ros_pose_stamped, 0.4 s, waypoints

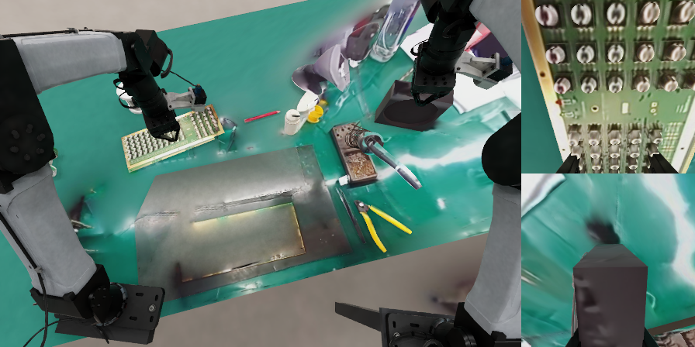R 473 -294 112, 5 -22 -98, -98 19 -9, 38. L 402 293 20, -1 1 -100, -88 -48 0, 55. Camera 60 1 563, 40 8 -91, 10 -99 -4
right_pose: {position: {x: 0.4725, y: -0.2941, z: 0.1117}, orientation: {x: 0.629, y: -0.769, z: 0.100, w: 0.050}}
right_gripper: {position: 0.0384}
left_pose: {position: {x: 0.4025, y: 0.2925, z: 0.0196}, orientation: {x: -0.859, y: 0.511, z: 0.005, w: 0.002}}
left_gripper: {position: 0.0554}

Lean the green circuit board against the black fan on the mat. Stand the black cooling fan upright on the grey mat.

right_pose: {position: {x: 0.4711, y: -0.2967, z: 0.1449}, orientation: {x: 0.638, y: -0.759, z: 0.124, w: 0.035}}
right_gripper: {position: 0.0000}
left_pose: {position: {x: 0.3839, y: 0.2772, z: 0.0470}, orientation: {x: -0.858, y: 0.512, z: -0.017, w: 0.032}}
left_gripper: {position: 0.0141}
